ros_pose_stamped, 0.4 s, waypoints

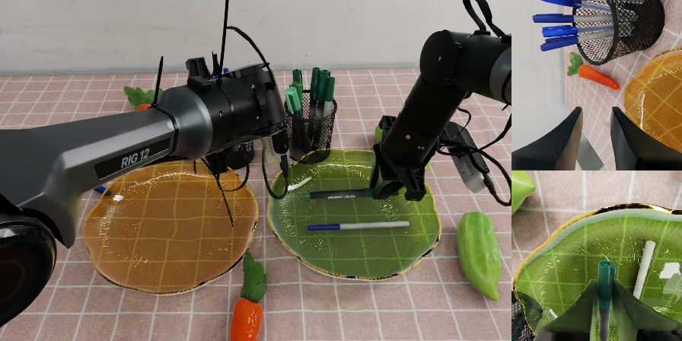R 439 -153 45, 4 20 -98, -100 -4 -5, 14. L 484 119 144, 68 39 -62, -61 -17 -77, 26. Camera 6 26 517, 71 1 -70, -1 -100 -3
right_pose: {position: {x: 0.4386, y: -0.1525, z: 0.0450}, orientation: {x: -0.718, y: 0.688, z: 0.055, w: 0.090}}
right_gripper: {position: 0.0136}
left_pose: {position: {x: 0.4840, y: 0.1188, z: 0.1440}, orientation: {x: -0.740, y: 0.513, z: -0.187, w: 0.393}}
left_gripper: {position: 0.0264}

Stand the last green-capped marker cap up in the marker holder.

right_pose: {position: {x: 0.4782, y: -0.1216, z: 0.1353}, orientation: {x: -0.831, y: 0.509, z: -0.096, w: 0.202}}
right_gripper: {position: 0.0000}
left_pose: {position: {x: 0.4838, y: 0.1604, z: 0.1318}, orientation: {x: -0.906, y: 0.252, z: -0.212, w: 0.265}}
left_gripper: {position: 0.0262}
